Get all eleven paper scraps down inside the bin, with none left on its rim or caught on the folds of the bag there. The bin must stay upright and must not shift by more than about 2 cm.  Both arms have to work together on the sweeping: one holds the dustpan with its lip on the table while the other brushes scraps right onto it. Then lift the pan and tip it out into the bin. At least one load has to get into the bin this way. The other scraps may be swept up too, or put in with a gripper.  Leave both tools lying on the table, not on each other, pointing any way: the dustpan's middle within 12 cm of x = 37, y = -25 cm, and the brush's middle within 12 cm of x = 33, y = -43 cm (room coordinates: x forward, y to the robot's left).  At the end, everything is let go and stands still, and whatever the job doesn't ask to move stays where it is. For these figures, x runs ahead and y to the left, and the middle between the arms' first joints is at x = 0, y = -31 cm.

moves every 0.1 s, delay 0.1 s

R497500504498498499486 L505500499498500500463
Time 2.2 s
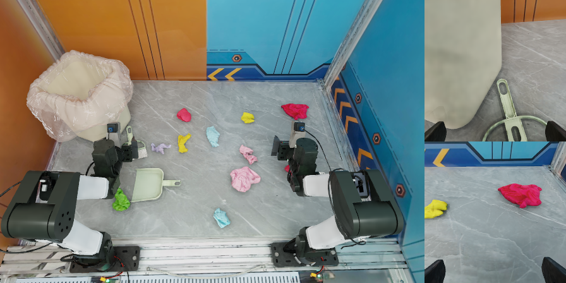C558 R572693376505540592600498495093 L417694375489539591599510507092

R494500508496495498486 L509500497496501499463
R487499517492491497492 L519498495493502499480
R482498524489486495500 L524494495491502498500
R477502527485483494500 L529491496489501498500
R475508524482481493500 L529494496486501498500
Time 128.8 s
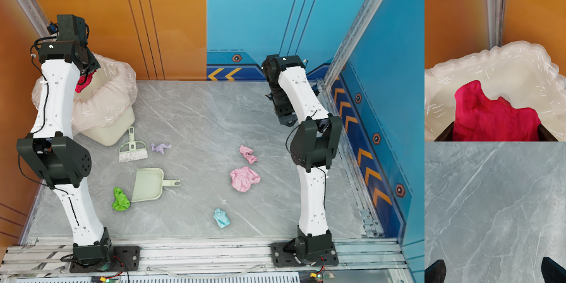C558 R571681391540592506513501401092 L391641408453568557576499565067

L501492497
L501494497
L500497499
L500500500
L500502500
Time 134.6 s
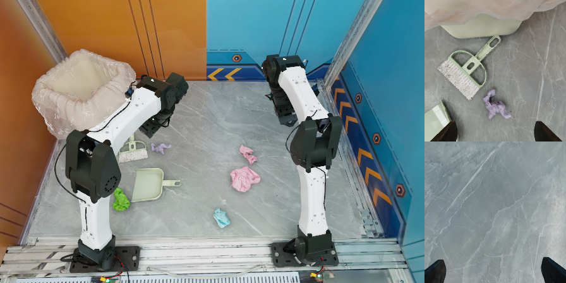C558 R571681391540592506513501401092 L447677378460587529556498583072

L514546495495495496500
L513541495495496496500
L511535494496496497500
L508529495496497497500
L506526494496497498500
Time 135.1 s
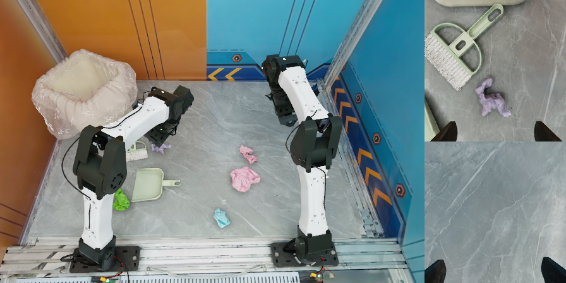C558 R571681391540592506513501401092 L452691377463590525552497586072

L503520494496498499500
L503518493496498500500
L502517493496498501500
L502518492495499501500
L501520491494499501500
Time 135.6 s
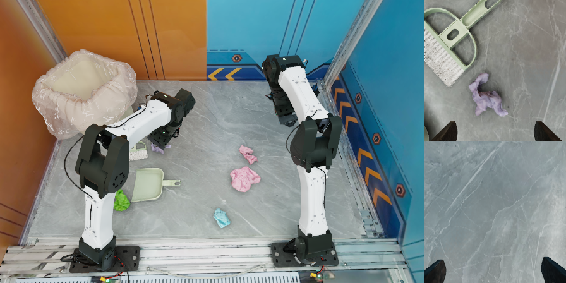C558 R571681391540592506513501401092 L454696377466591525550495587072

L501520491494499501500
L500518491495499501500
L500515492495499501500
L499512492495499501500
L499510492495499502500
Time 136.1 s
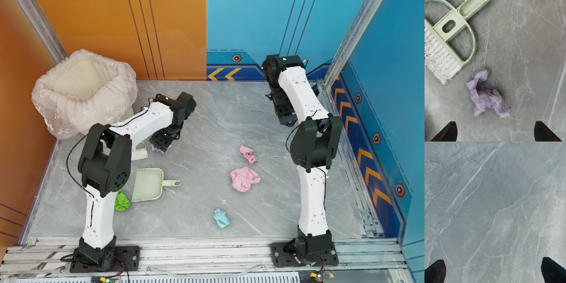C558 R571681391540592506513501401092 L454699377467591523549496587072

L498509492495499502500
L498509492495500502500
L498508492495500502500
L498507493496500502500
L498505493497500502500
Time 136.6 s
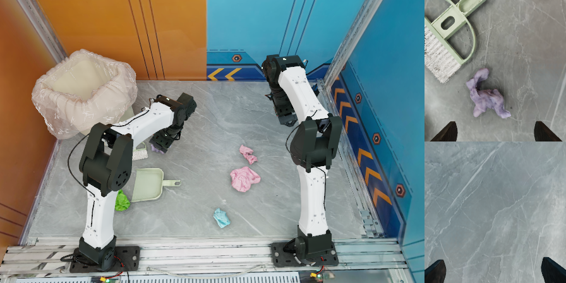C558 R571681391540592506513501401092 L455701376466592522548497587072

L498502495
L498501496
L498500497
L498500499
hold
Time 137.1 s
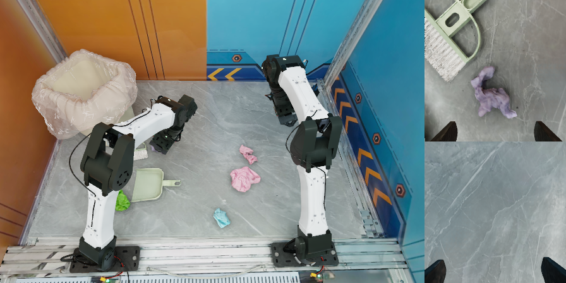C558 R571681391540592506513501401092 L454702375465592520548500587072

hold
hold
L493504502
L486509504
L487516505
L490516510
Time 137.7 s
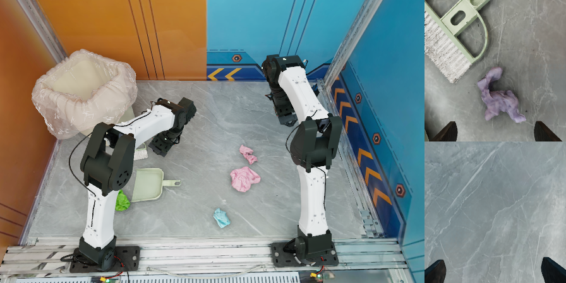C558 R571681391540592506513501401092 L452704373464592517548503588072

L495514512504501498500
L499510512504502498500
L500510511503502499500
L500510510
L499511508
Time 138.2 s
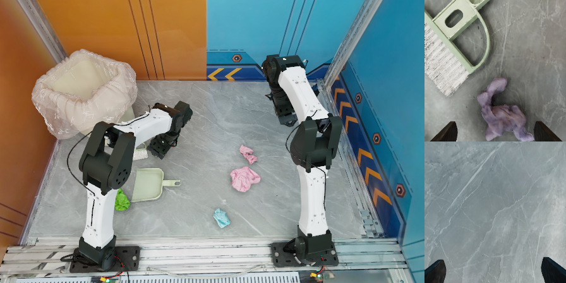C558 R571681391540592506513501401092 L450709374464592518548501588072

L498510507
L498509507
L499509508
L498508508
L498506507502501499495
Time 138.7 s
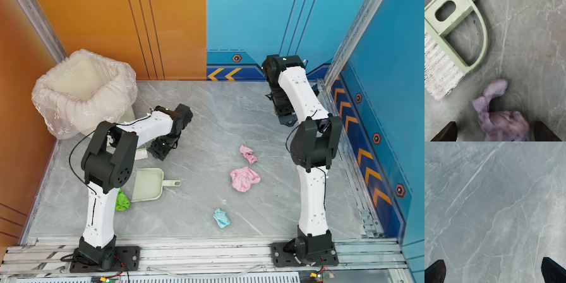C558 R571681391540592506513501401092 L451712374465592518548501588072

L498505506501501499495
L497505506501501500494
L498505505501500499494
L498505505501500499494
L498505505501500499494
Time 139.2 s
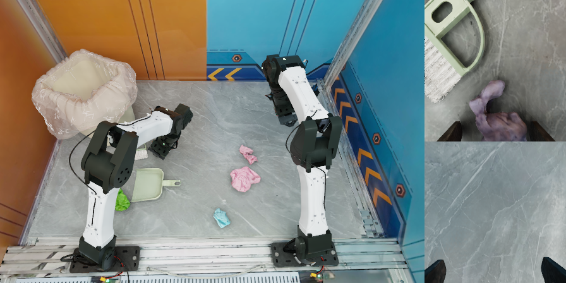C558 R571681391540592506513501401092 L451713375465591519549500587062

L498505505501500499494
L499505504500500499494
L500505503500500499494
L500505503500499499494
L501505502500499499494
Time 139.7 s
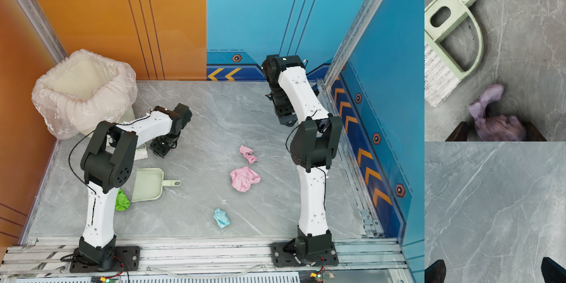C558 R571681391540592506513501401092 L450713375464591520549500587053

L501505502500499499494
L501505502500499499494
L502505502500499499494
L502505502500499499494
L502505501500500498494
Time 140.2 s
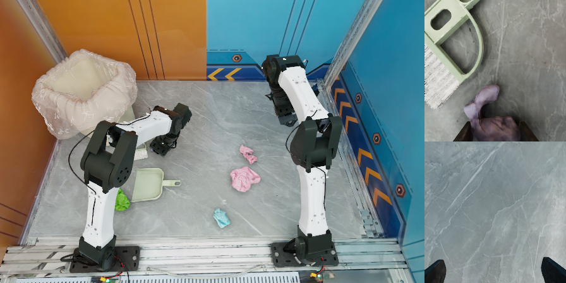C558 R571681391540592506513501401092 L449713376464591520549500587043

L503505501500500498494
L503505501500500498494
L503505500500500499494
L503505500500499498494
L503505500500499498495
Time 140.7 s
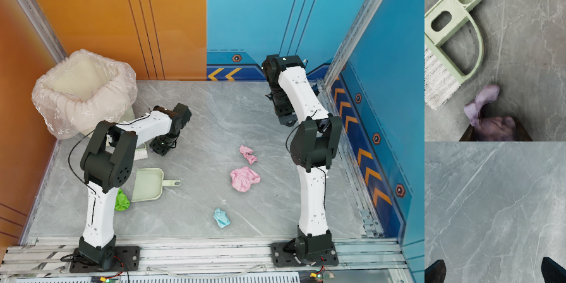C558 R571681391540592506513501401092 L449713376464591520549500587035

L503497500500499498495
L503490500499500498507
L504474499500500499500
L504459500
L506437498503503501500
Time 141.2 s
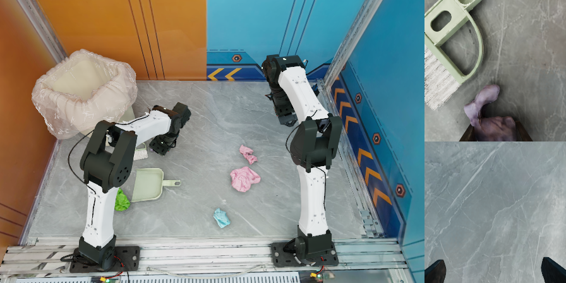C558 R571681391540592506513501401092 L449712376465591519549500587035

L506420495505506503500
L504430492504506504500
L500420492506508505500
L495414492507510507500
L494429493506508507500
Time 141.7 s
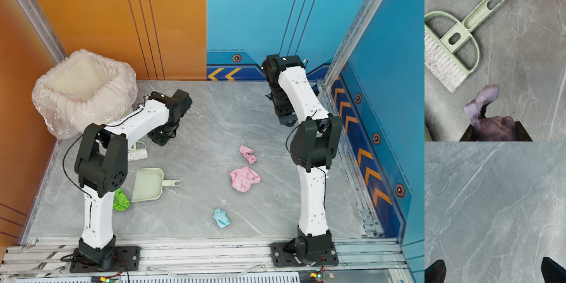C558 R571681391540592506513501401092 L451695377465591523552498585035

L490420494508510508500
L487414494508511509500
L489428493507509508500
L485420494509511508500
L479416493509512508500
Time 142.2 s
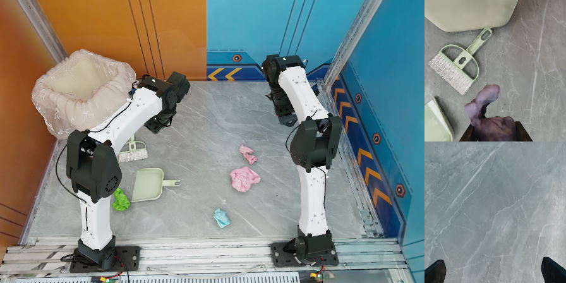C558 R571681391540592506513501401092 L450675379464588532560496580035

L483428494507510507500
L476422497509510507500
L469419497509511509500
L473433495508509508500
L465432499509510508500
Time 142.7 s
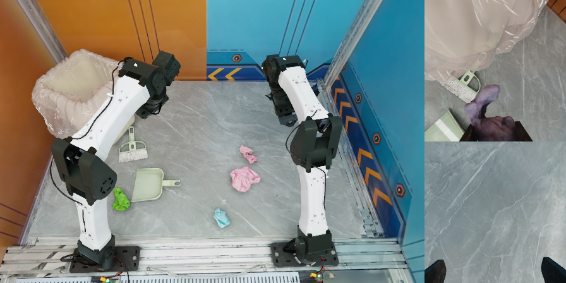C558 R571681391540592506513501401092 L445655382465584542570494571035

L459434502508512509500
L454437509509512508500
L454443511509512506500
L462456509507512505500
L468461512507513504500
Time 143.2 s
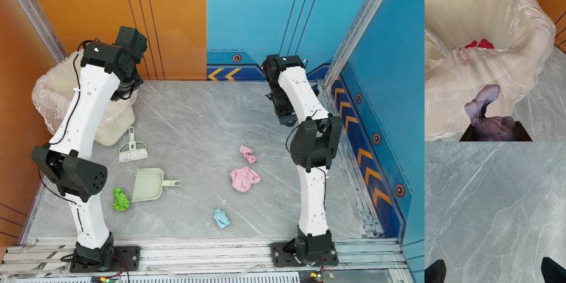C558 R571681391540592506513501401092 L427642387462579548576497565035

L470461515509513503500
L470464517510513502500
L470469520509513502500
L471473522509513502500
L473475524510513503500
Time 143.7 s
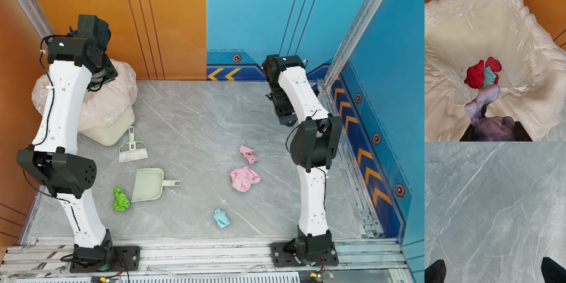C558 R571681391540592506513501401092 L411638393465578552582499557035

L474481525509513503500
L477484525509513503500
L482486523508512503500
L487485521508511502500
L496482515508509502500
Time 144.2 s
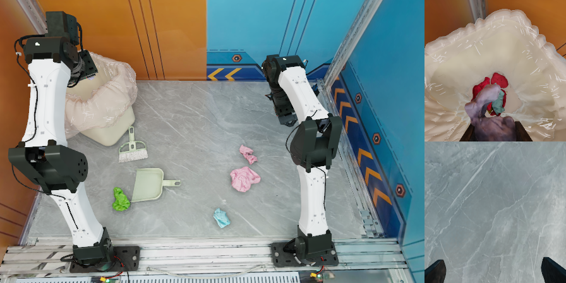C558 R571681391540592506513501401092 L397639400470577556588499548035

L499481512508509502500
L500479510508509502500
L499480509508509502500
L499483508507508502500
L500486508506507502500
